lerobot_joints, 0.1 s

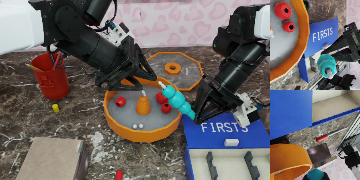R joints 11 109 86 -84 -39 103, 272 -147 131, -34 59 -74, -91 1 42, 15. L joints -34 100 89 -45 36 -39, 306 -21 216, 5 -74 -67, -13 -67 73, 37. Camera -56 19 543, 71 -4 -70, -6 -100 0
{"right_j1.pos": 10.9, "right_j2.pos": 109.4, "right_j3.pos": 86.1, "right_j4.pos": -83.5, "right_j5.pos": -39.4, "right_j6.pos": 103.5, "right_grip.pos": 16, "left_j1.pos": -34.3, "left_j2.pos": 100.3, "left_j3.pos": 89.5, "left_j4.pos": -45.1, "left_j5.pos": 35.7, "left_j6.pos": -39.2, "left_grip.pos": 39}

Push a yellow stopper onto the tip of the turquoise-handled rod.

{"right_j1.pos": 10.9, "right_j2.pos": 109.4, "right_j3.pos": 86.1, "right_j4.pos": -83.5, "right_j5.pos": -39.4, "right_j6.pos": 103.5, "right_grip.pos": 0, "left_j1.pos": -31.7, "left_j2.pos": 94.9, "left_j3.pos": 85.9, "left_j4.pos": -50.6, "left_j5.pos": 32.8, "left_j6.pos": -38.9, "left_grip.pos": 39}
